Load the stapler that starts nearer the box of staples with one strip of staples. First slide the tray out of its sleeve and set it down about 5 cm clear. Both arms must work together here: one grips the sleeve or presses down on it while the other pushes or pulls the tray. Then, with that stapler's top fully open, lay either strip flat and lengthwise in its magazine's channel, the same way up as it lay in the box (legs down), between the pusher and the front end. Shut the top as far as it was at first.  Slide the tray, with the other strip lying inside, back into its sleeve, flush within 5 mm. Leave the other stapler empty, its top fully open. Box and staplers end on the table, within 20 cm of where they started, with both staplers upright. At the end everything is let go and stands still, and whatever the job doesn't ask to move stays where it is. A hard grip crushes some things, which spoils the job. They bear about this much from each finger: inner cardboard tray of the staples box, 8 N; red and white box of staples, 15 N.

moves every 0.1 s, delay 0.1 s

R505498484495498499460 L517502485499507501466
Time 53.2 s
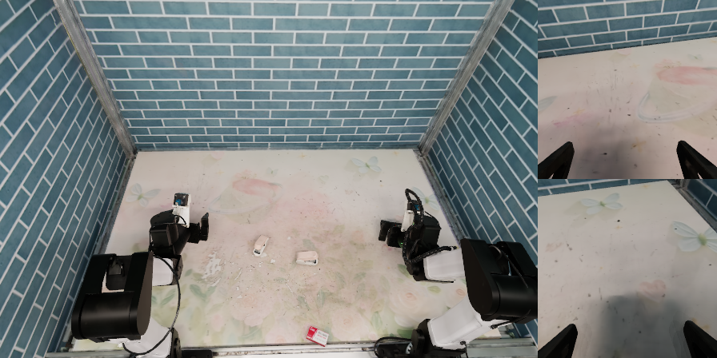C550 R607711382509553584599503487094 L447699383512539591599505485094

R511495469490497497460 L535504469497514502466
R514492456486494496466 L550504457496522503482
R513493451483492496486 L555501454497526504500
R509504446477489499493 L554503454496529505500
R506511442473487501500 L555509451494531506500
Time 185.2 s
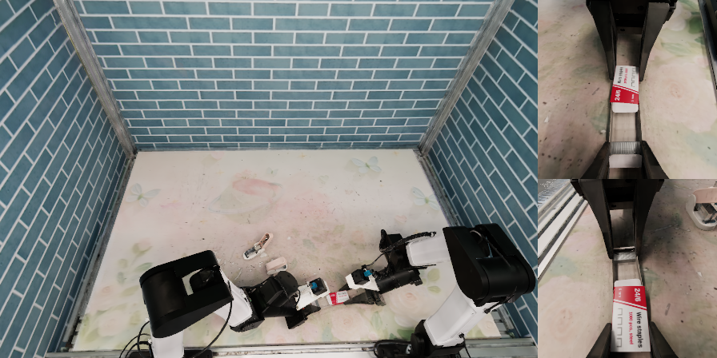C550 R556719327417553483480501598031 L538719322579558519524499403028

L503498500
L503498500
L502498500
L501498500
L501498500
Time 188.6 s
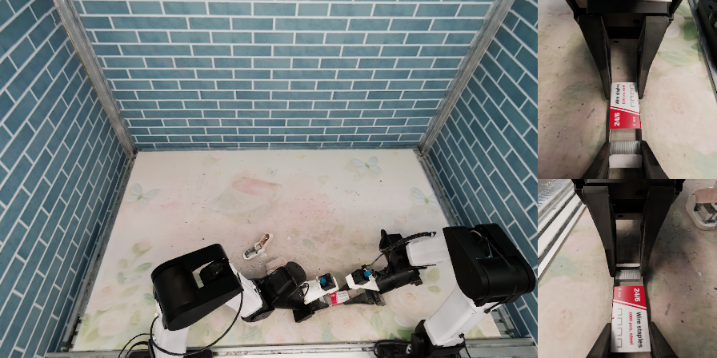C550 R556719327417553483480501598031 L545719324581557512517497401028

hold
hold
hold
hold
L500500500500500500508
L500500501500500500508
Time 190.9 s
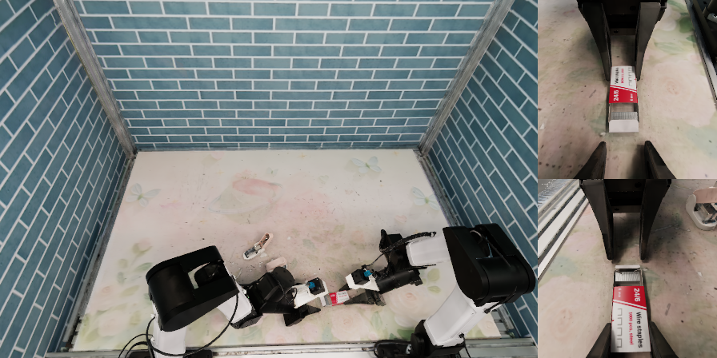C550 R556719327417553483480501598031 L538719322582555514517499401035

L494497501
L496497501
L498498501
hold
hold
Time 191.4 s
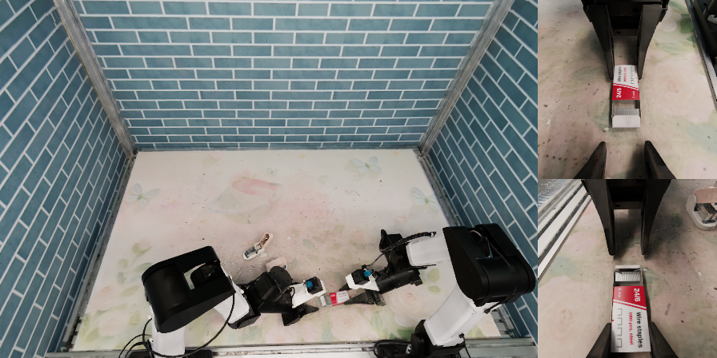C550 R556719327417553483480501598031 L537719323582555514518499402035

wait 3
L500499500500500499495
L500499500500500499495
L500500500500500499495
L501500500500500499495
L501500500500500500495
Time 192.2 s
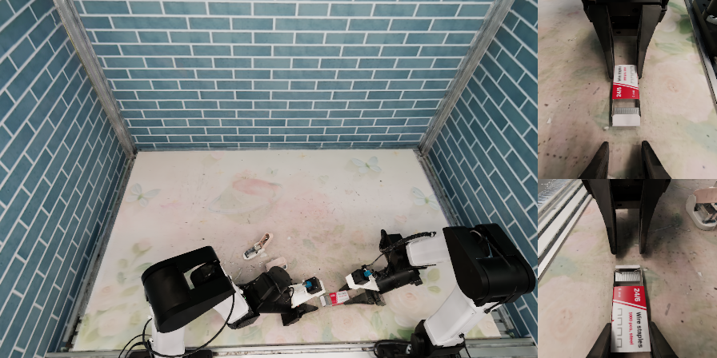C550 R556719327417553483480501598031 L537718323583554515518499402028

L500501500500500500495
L500502500500500501495
L500502500500500501495
L500502500500500501495
L500502500500500501495
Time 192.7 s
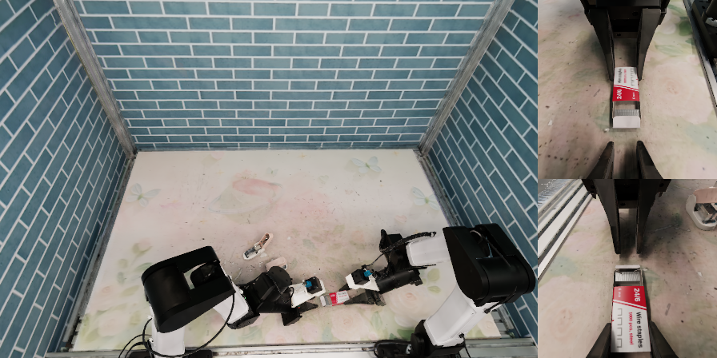C550 R556719327417553483480501598031 L537718323583553515518499402019

L500502500500500501495
L500502500500500500495
L500502500500500500495
hold
hold
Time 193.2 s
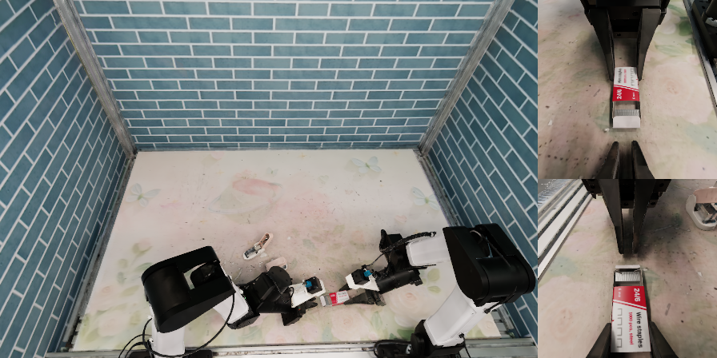C550 R556719327417553483480501598031 L537718323583553515518499402012

hold
hold
hold
hold
hold
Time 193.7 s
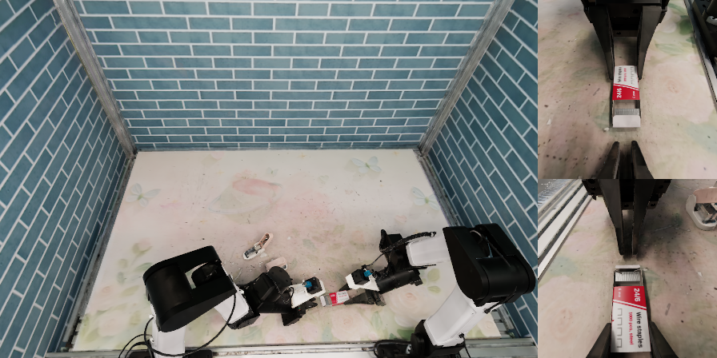C550 R556719327417553483480501598031 L537718323583553515518499402011

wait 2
L501501499
L503502499
L504502499
L505502500
L505499501
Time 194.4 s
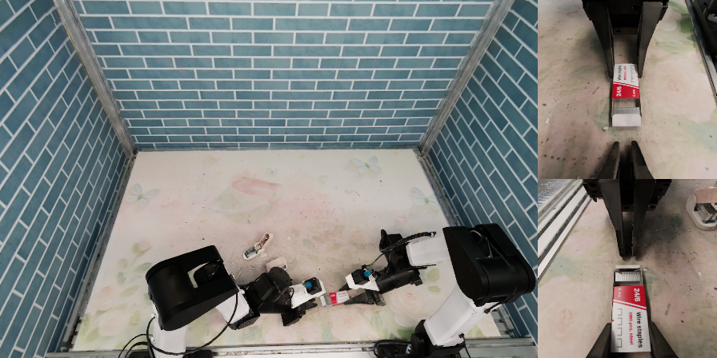C550 R556719327417553483480501598031 L537719323583554515518499402011

L505499501
L504499501
L504499501
L504499501
L504499500
L504499500
L502500500
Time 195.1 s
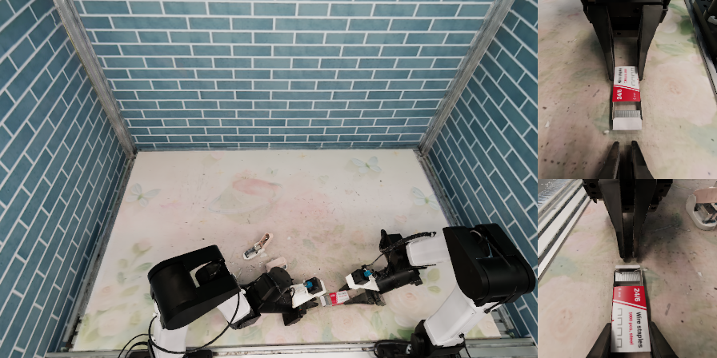C550 R556719327417553483480501598031 L538719323584553515518499402011

hold
L499502500
L499502500
hold
hold
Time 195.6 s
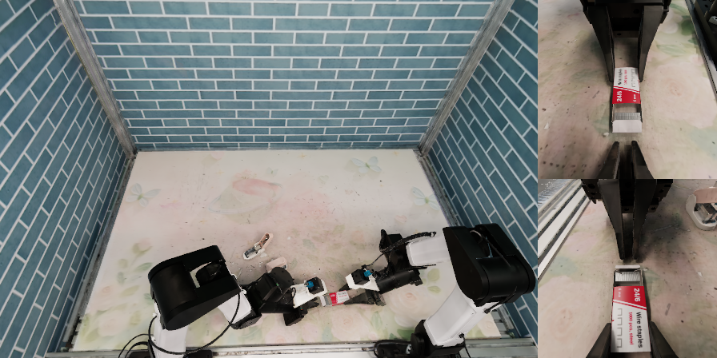C550 R556719327417553483480501598031 L538719323583553515518499402011

hold
L504500501
L508501501499500500500
L510501502
L509500502
L507500501
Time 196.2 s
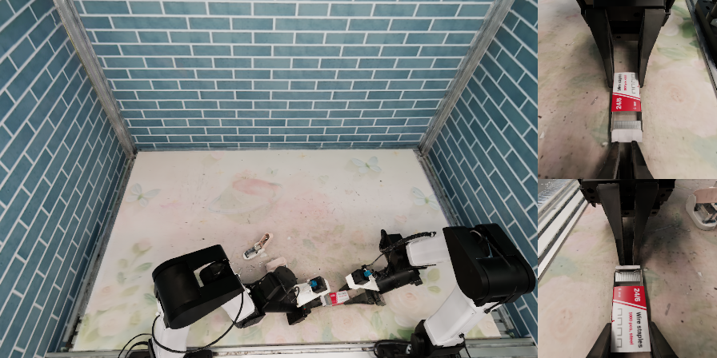C550 R556719327417553483480501598031 L541719324584553515518499402011

L507502501
L507502501
L508502501
L506502501
L503503500
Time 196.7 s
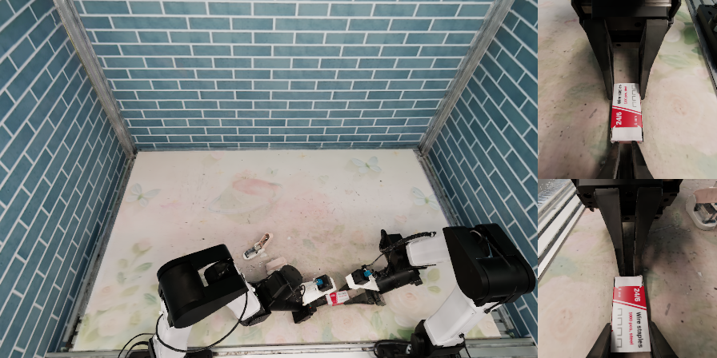C550 R556719327417553483480501598031 L545719324584553515518499402011

L500502500
hold
hold
hold
hold
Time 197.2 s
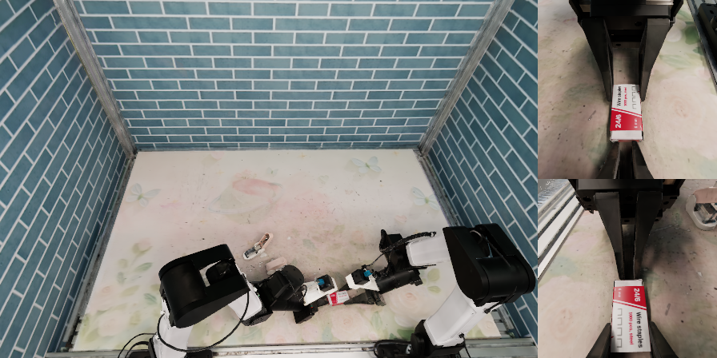C550 R556719327417553483480501598031 L545719324583554515518499402011

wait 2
L503500501
L506499501
L507499501
L507498501
L507498501
L506498501
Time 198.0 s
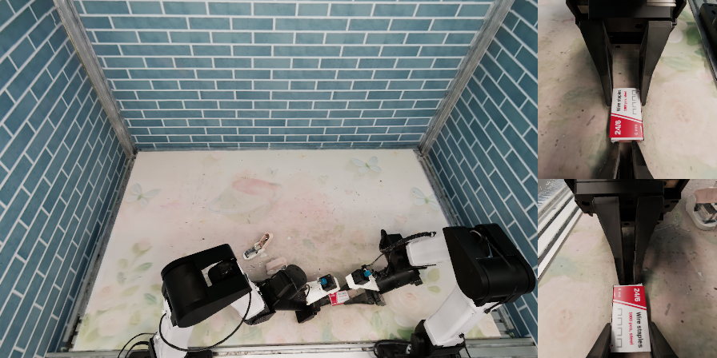C550 R556719327417553483480501598031 L547719325583554515518498402011

L504498501
L503498500
L503498501
L503498501
L503498500
L503498500
L503498501
L503498501
L503498500
L503498500
L503498500
L503498500
L500498500
L497498500
L494499500
L491499500
L488499499
L489500499
L490500498
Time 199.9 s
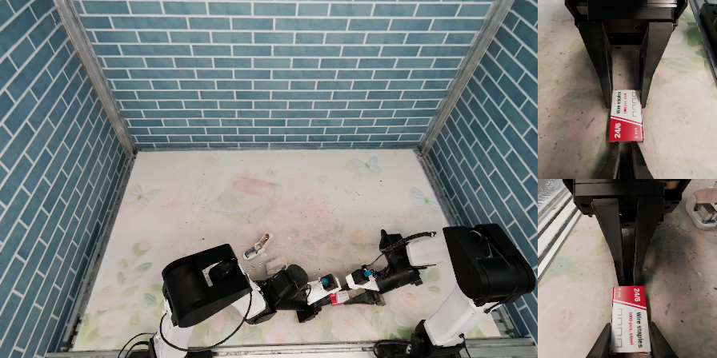C550 R556719327417553483480501598031 L547719325583554515518499402011

L490499498
L490499498
L490500498
L492500499
L495499500
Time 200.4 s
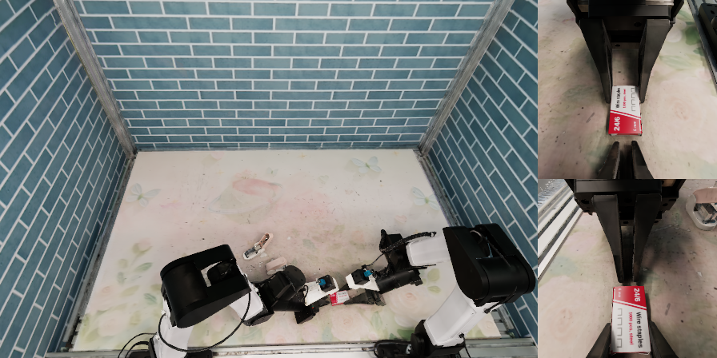C550 R556719327417553483480501598031 L545719324583554515519498402011

L497500500
hold
hold
hold
R500500500500500500524 L500499500500499501540
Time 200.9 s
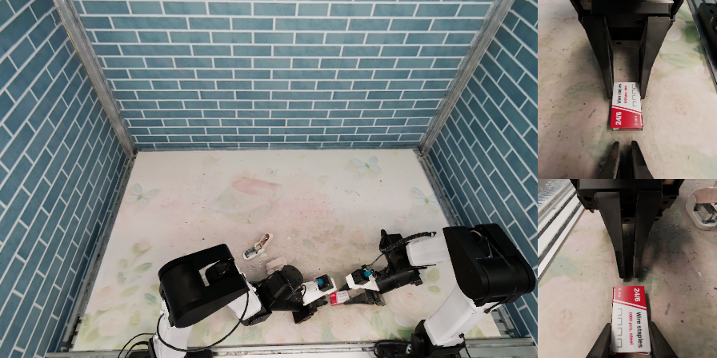C550 R556719327417553483480501598031 L544719324583554514518498402011

R500500500500500500524 L500500500500499501540
R500500501501500500514 L500500500500499501525
L501500500500499500505
hold
hold
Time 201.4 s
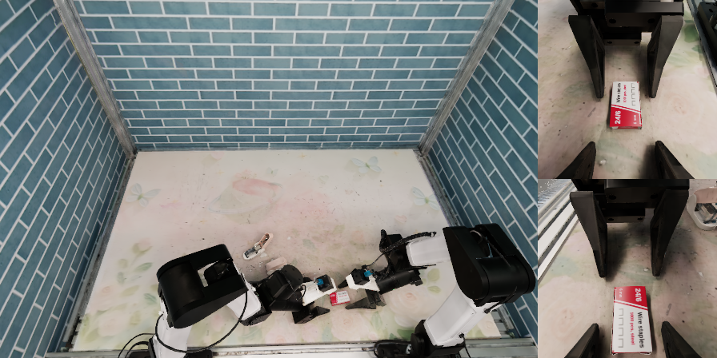C550 R556719326417553482480501598055 L544719324583554514518498402054

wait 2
R502491502 L495494500
R504482502 L490488499
R511473505502504499500 L486481496
R515464509503508501500 L486476495
R522459514506513501500 L481475494
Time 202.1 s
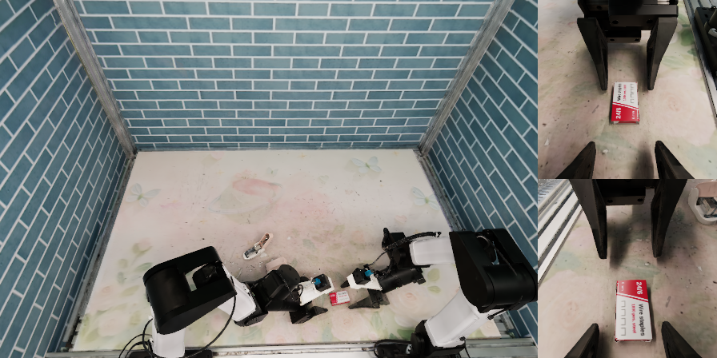C550 R560716328420558486483500599055 L541713323584553516519499402054

R526459515508515500500 L476477492
R529459515509516499500 L470478489498501503500
R529459516510515497500 L467479486498502503500
R531458517510515497500 L465480484498502504500
R532457518509516497500 L464482482497502505500
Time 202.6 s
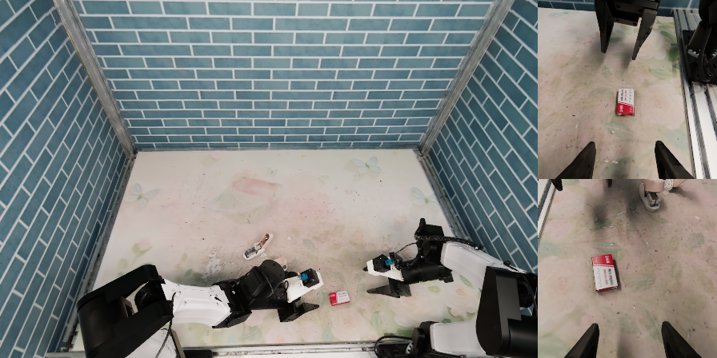C550 R574705335426567512505488599055 L531698320585550518521500402054

R520466511507511500500 L475494485497503505500
R506476504504504503500 L484507490496503506500
R496484500503500505500 L492518493496503507500
R494485502503499506500 L494517495496503506500
R494484504505499506500 L497511496498503504500
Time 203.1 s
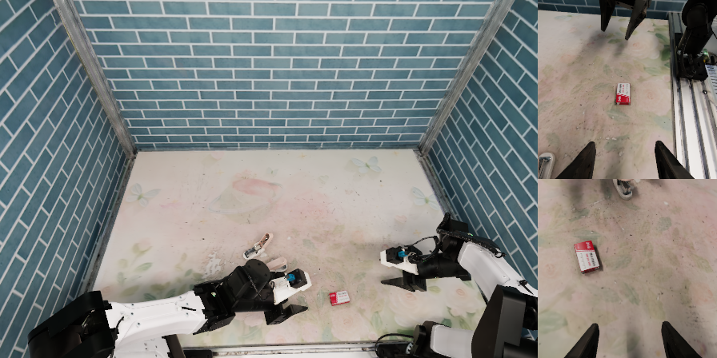C550 R580700337431570520514486598055 L525695317584552518521500402054

R494484505505500506500 L499508496498503502500
R494485505505500506500 L500505497
R494487504505500506500 L500503498
R495490504504500505500
R497493502502500503500
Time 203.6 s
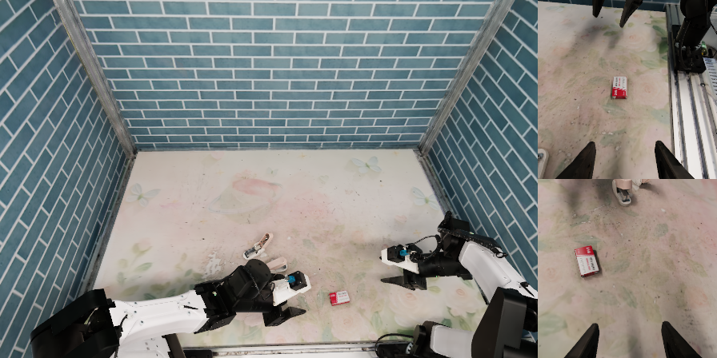C550 R579697338429567521514483598055 L525697316583554514518498402054

R498496502
R499498501
L501498501
L501498501
L501498501
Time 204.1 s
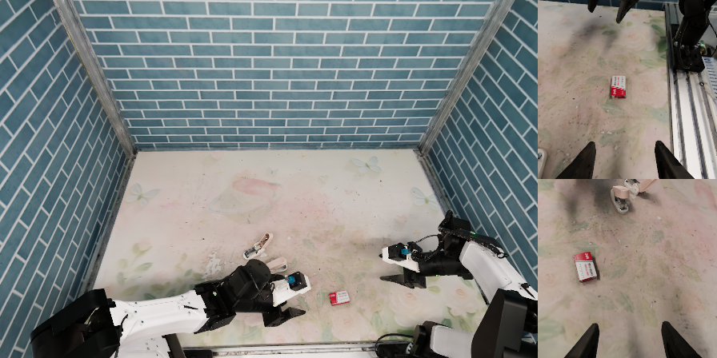C550 R579696338428566522514482597055 L525697316583554514518498402054

L501498501
L501498501
hold
hold
hold
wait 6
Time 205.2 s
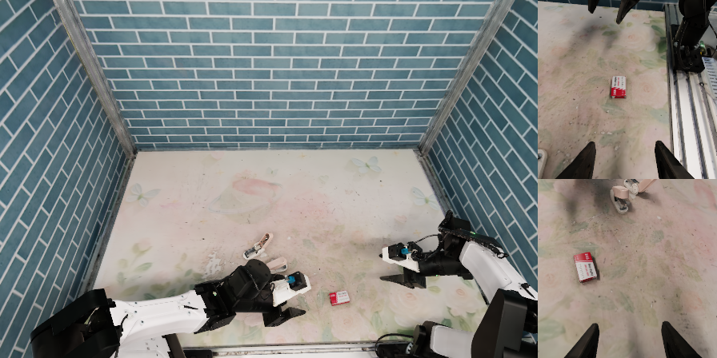C550 R579696338428566522515483597055 L525697316583554514518498402054

hold
hold
hold
hold
hold
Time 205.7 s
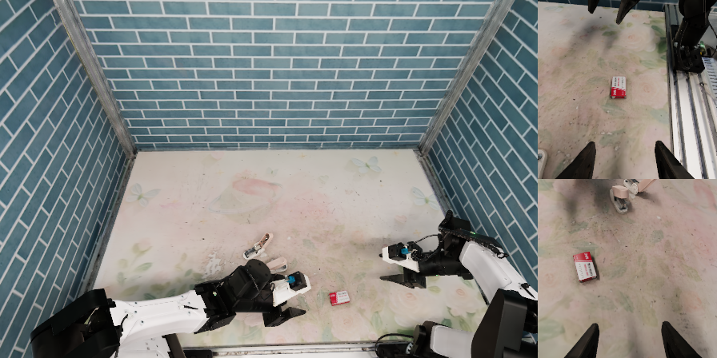C550 R579696339428566523515483597055 L525697316583554514518498402054

done
